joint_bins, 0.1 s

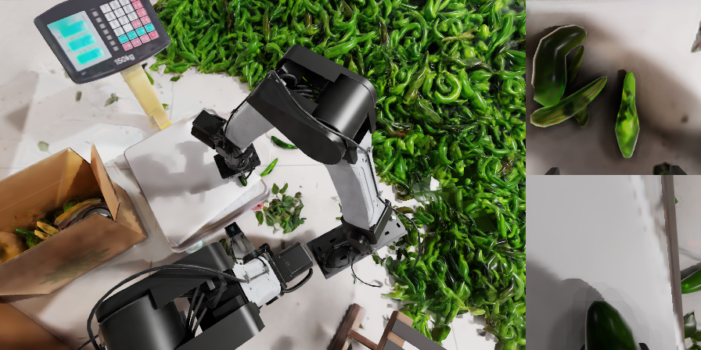R joints 29 119 56 -20 5 33, 306 -98 113, 16 -2 -99, -7 -100 1, 26. L joints -86 121 46 -16 -21 -91, 76 -17 84, 35 5 -94, 7 -100 -3, 63. Camera -1 -19 830, 34 -17 -93, -46 -89 -1

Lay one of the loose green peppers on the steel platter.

128 128 128 128 128 128 58 128 129 128 128 128 128 173
